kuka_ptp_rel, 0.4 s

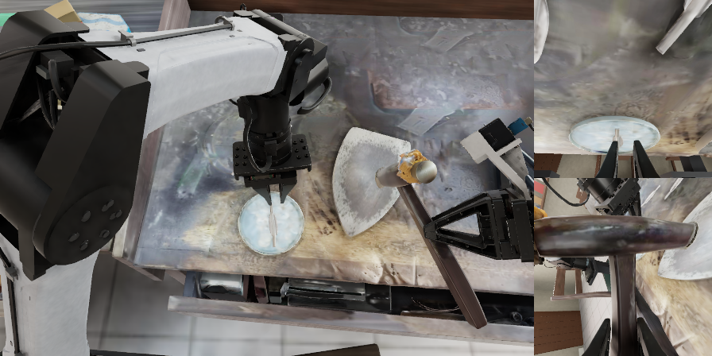R joints -21 100 51 -81 -57 -73, 205 -177 117, -3 91 -42, 47 -36 -81, 25. L joints -34 126 92 -70 14 -42, 270 20 29, -33 -7 -94, 17 -98 1, 16. Camera 56 -3 570, 41 6 -91, 7 -100 -4

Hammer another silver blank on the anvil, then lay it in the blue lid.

R: GRIP(0.0)
L: PTP_REL {A1 2.28, A2 4.52, A3 9.99, A4 -7.45, A5 -5.73, A6 16.56}
L: GRIP(16.1)
